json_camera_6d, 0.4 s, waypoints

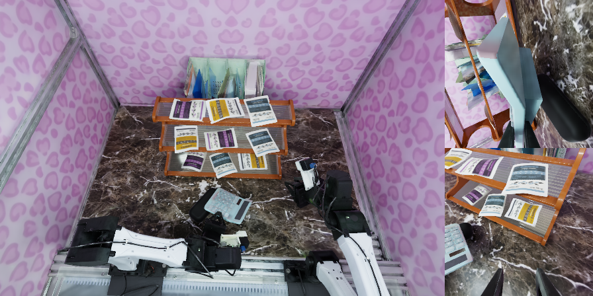R 235 116 832, -44 -28 85, 88 -32 36, 34. L -14 233 844, 20 -49 85, -21 82 52, 9. Camera 973, -1 -53 -85
{"right": {"position": [0.235, 0.116, 0.832], "rotation": [-0.173, -0.907, -0.384, 0.879, -0.318, 0.356], "gripper": 0.034}, "left": {"position": [-0.014, 0.233, 0.844], "rotation": [0.956, 0.288, -0.064, -0.213, 0.824, 0.525], "gripper": 0.009}}

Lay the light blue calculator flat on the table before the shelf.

{"right": {"position": [0.235, 0.116, 0.832], "rotation": [-0.173, -0.907, -0.384, 0.878, -0.318, 0.357], "gripper": 0.034}, "left": {"position": [0.026, 0.260, 0.874], "rotation": [0.942, 0.284, -0.181, -0.147, 0.830, 0.538], "gripper": 0.000}}
